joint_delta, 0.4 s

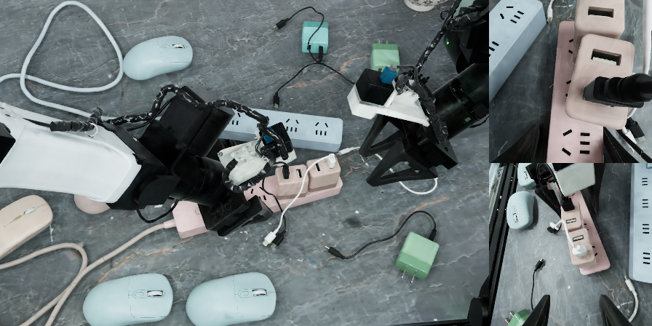R joints -5 100 57 -63 -43 -93, 236 -207 82, -16 70 -70, 96 -4 -26, 47. L joints -50 110 51 6 17 19, 237 -56 15, 14 -62 -77, -97 -25 2, 63. Camera -119 -12 724, 50 -4 -87, -9 -100 0

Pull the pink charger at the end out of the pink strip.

R545520575484463447501 L495507508550522498494
